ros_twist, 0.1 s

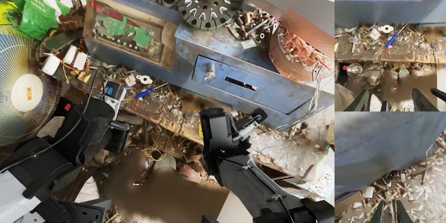R 326 -215 23, 59 -46 -66, -66 -74 -7, 20. L 260 117 138, 57 -13 -81, -23 -97 0, 63. Camera 135 -30 708, 28 5 -96, 16 -99 0

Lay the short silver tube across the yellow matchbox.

right_twist: {linear: {x: -0.007, y: -0.002, z: -0.021}, angular: {x: -0.03, y: 0.06, z: -0.05}}
right_gripper: {position: 0.019}
left_twist: {linear: {x: 0.000, y: 0.000, z: 0.000}, angular: {x: 0.00, y: 0.00, z: 0.00}}
left_gripper: {position: 0.064}
